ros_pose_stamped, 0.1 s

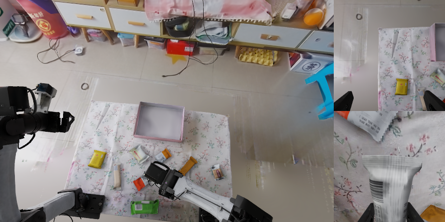R 109 -66 35, 2 3 -100, 97 -23 1, 43. L 279 351 311, 48 0 -87, -2 -100 -1, 95. Camera 70 -48 920, 41 3 -91, 10 -99 2
right_pose: {position: {x: 0.1091, y: -0.0663, z: 0.0354}, orientation: {x: -0.785, y: -0.619, z: -0.015, w: 0.006}}
right_gripper: {position: 0.0426}
left_pose: {position: {x: 0.2791, y: 0.3507, z: 0.3114}, orientation: {x: -0.968, y: 0.010, z: -0.250, w: 0.004}}
left_gripper: {position: 0.0946}

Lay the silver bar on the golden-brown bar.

right_pose: {position: {x: 0.1140, y: -0.0785, z: 0.0433}, orientation: {x: -0.854, y: -0.520, z: -0.004, w: 0.000}}
right_gripper: {position: 0.0404}
